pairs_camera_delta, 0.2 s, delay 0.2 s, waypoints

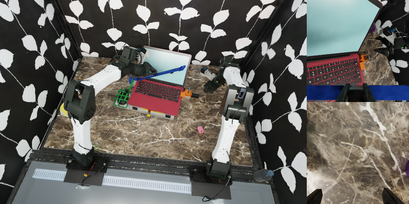R 351 -93 1071, -16 28 95, 73 -61 31, 80. L 3 -166 939, 79 1 61, 61 -4 -79, 16. Camera 909, 2 -54 -84

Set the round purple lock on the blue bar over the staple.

R: position x=+44 y=-37 z=+8 rotation rx=+12.3 ry=+3.4 rz=+19.3 grip=+1 | L: position x=-2 y=-1 z=+1 rotation rx=-0.2 ry=-0.9 rz=-0.1 grip=-16
